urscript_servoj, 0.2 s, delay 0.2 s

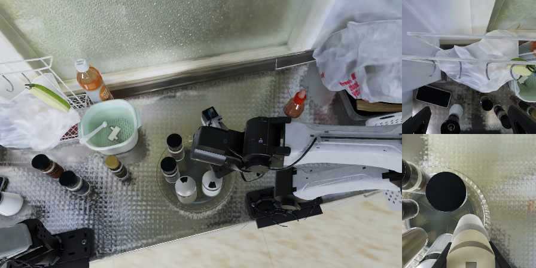R joints 69 57 44 -62 20 50, 122 -157 117, 40 10 -91, 28 -96 2, 42. L joints 14 78 97 -83 6 12, 280 361 299, 46 1 -89, 0 -100 -1, 94. Camera -107 -55 742, 43 -9 -90, -21 -98 0
servoj([1.2017, 0.9937, 0.7599, -1.0829, 0.3485, 0.8647]) # right
rq_move(142) # right
servoj([0.2395, 1.3551, 1.6906, -1.4431, 0.1034, 0.2137]) # left
rq_move(0) # left

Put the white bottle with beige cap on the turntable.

servoj([1.2025, 0.9976, 0.7416, -1.0502, 0.3481, 0.8652]) # right
rq_move(65) # right
